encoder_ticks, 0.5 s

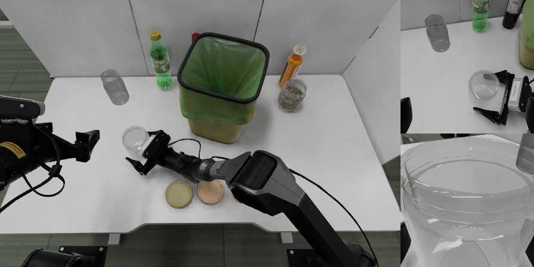R joints 54 146 -84 -11 -40 3, 348 207 36, 46 85 -27, 88 -47 2, 99. L joints -9 43 -49 -1 49 2, 241 268 313, 75 -12 -65, -17 -99 0, 99. Camera 0 -3 722, 50 2 -86, 1 -100 -1
2667,3712,1091,1926,1595,2082,99,1951,2543,1492,2037,2601,2066,99

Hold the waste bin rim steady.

2646,3496,1387,1912,1515,2077,99,1951,2543,1492,2037,2601,2066,99
